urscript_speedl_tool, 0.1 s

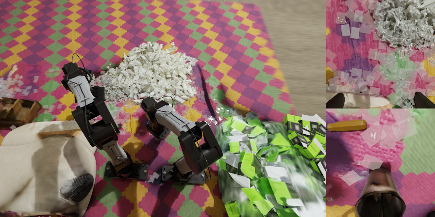R -3 854 347, 0 100 -1, 79 -1 -61, 3. L -325 776 511, -2 95 31, 99 -2 10, 88. Camera 907, 2 86 51, 100 -2 0

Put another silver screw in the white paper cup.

speedl(in_tool([0.000, 0.000, 0.000, 0.00, 0.00, 0.00]), a=5) # right
rq_move(255) # right
speedl(in_tool([0.000, 0.000, 0.000, 0.00, 0.00, 0.00]), a=5) # left
rq_move(12) # left
